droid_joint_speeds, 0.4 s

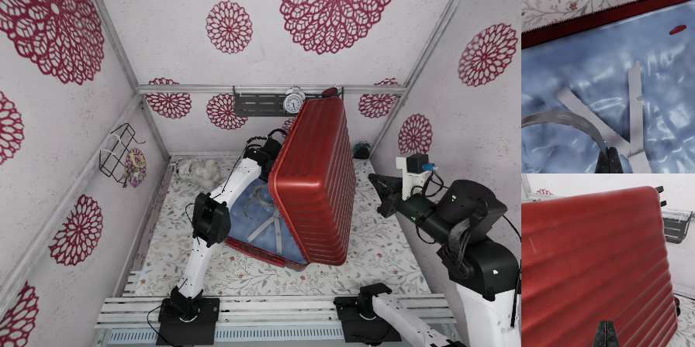R joints 10 49 88 -50 -15 -2, 207 -216 479, 88 44 -18, 44 -90 0, 0. L joints -32 132 129 -61 8 5, 447 -11 168, 31 -36 -88, -65 -76 8, 3. Camera -128 71 891, 65 -2 -76, -1 -100 1

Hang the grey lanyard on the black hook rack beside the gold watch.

[0.00, 0.00, 0.00, 0.00, 0.00, 0.00, 1.00, 0.31, -0.49, -0.50, 0.45, -0.53, 0.33, 1.00]
